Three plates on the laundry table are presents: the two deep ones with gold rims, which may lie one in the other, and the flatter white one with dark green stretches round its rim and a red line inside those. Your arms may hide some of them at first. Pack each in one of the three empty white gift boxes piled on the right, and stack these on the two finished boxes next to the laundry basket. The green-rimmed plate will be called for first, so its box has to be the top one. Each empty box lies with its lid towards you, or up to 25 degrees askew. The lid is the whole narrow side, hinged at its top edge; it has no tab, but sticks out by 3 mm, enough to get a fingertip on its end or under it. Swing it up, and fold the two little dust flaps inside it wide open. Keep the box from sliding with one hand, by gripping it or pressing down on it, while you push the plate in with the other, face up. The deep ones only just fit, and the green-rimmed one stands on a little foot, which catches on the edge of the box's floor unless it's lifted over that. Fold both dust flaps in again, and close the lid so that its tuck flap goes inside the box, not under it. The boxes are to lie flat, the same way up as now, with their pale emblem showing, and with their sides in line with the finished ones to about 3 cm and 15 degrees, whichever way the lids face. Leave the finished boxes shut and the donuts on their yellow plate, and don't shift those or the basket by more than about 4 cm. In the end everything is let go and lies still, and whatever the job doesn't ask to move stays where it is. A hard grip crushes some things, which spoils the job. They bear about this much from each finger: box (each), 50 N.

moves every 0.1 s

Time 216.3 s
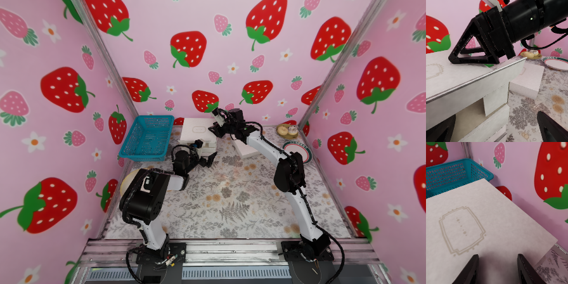C550 R499657407428543554560499580045 L498665376565510576576500435095

R500511498498500498500 L524501502
R501510498497500498500 L519502504
R501510498497500498500 L513505505499500499500
R501510498497501498500 L512505506
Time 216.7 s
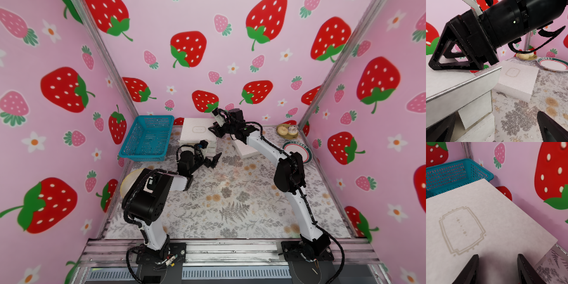C550 R499657407428543554559499580045 L504665375566510574575501433095

R501510498497501498500 L511503506499500499487
R501510498497500498500 L510501505499501499487
R501510498497500498500 L507501503499500499479
R501510498497500498500 L504503501499500500486
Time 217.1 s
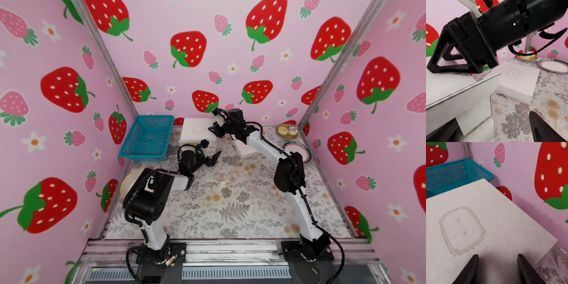C550 R499657407428543554559499580045 L504664376565509575576501435073

R501510498497500498500 L504502498499501499479
R501510498497501498500 L506502493499503499486
R501510498497501498500 L508502492499504499492
R501510498497500498500 L511502491499505499500
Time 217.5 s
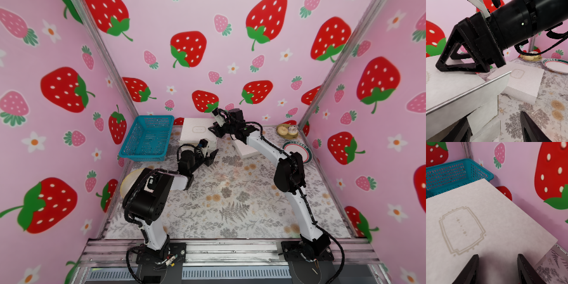C550 R499657407428543554559499580045 L502664377563509577577501437055

R501510498497500498500 L511502491499505499500
R501510498497500498500 L511502491499505499500
R501510498497500498500 L511502491499505499500
R501510498497500498500 L511502491499505499500
R501510498497501498500 L510502492499505499500
R501510498497500498500 L510502493499505499500
R501510498497500498500 L510502494499504500500
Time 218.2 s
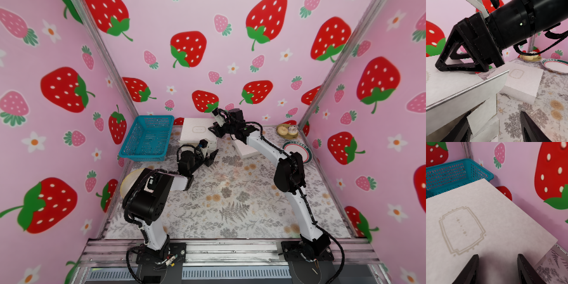C550 R499657407428543554559499580045 L503664376564509577577501436055

R501510498497501498500 L509502494499504500500
R501511498497501498500 L507502495499504500500
R501511498497501498500
R501510498497501498500 L488502508499495500500
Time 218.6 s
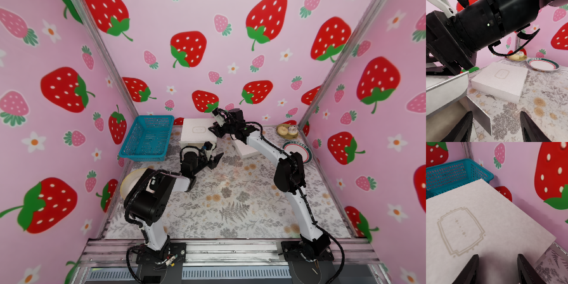C550 R499657407428543554559499580045 L510664371572509569570500428055

R500511497497500498500 L485501511499493500500
R500510497497501498500 L486501510499493500500
R501510498497501498500 L490501508500494501500
R501510498497501498500 L494500505500496501500
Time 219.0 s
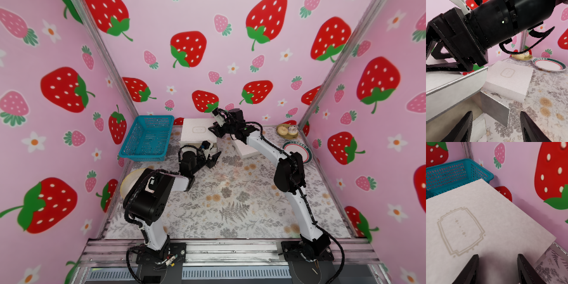C550 R499657407428543554559499580045 L506665374568510573573500432055

R501510498497501498500 L498499503
R501510498497501498500 L499499502
R501510498497501498500 L500498501
R501510498497501498500 L500497500
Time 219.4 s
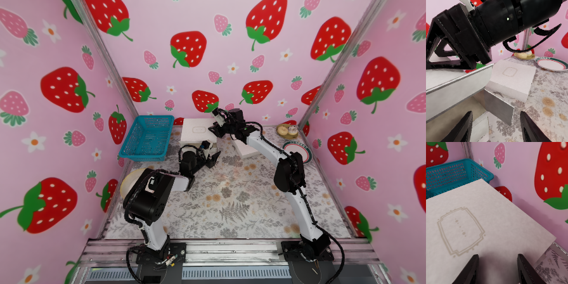C550 R499657407428543554559499580045 L506666374567511574574499433055

R501510498497501498500 L501497500
R500510498497501498500 L501497498501500500487
R501511498497501498500 L501496496501500500487
R501510498497501498500 L502496496501499500479
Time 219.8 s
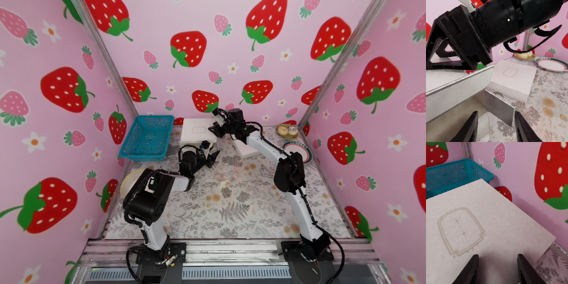C550 R499657407428543554559499580045 L506665374566510574575500433039

R501510498497501498500 L504497495501499500486
R501510498497501498500 L510501493500499500492
R501510498498501498500 L513501493
R501510498497500498500 L522501494
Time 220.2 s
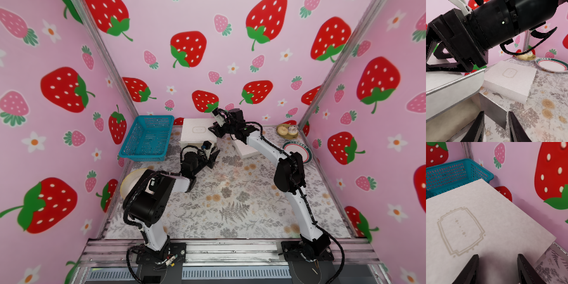C550 R499657407428543554559499580045 L508665373566510575575500434028

R501510498497501498500 L527500498
R501510498497501498500 L521498497501501499500
R501510498498501498500 L514497497501502498500
R501510498497501498500 L495501489500500499500
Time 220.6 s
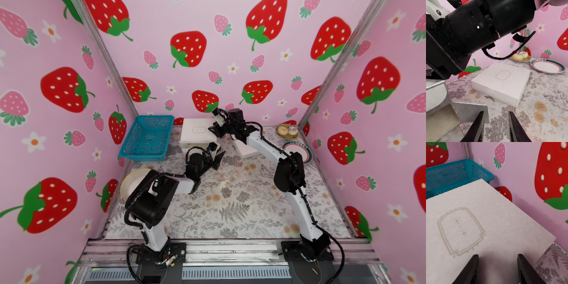C550 R499657407428543554559499581045 L514664371567510574574501433028

R501510498497501498500 L482502480
R501510498497501498500 L478502476
R501510498497501498500 L477494485502491498500
R501510498497501498500 L482491494503485497500
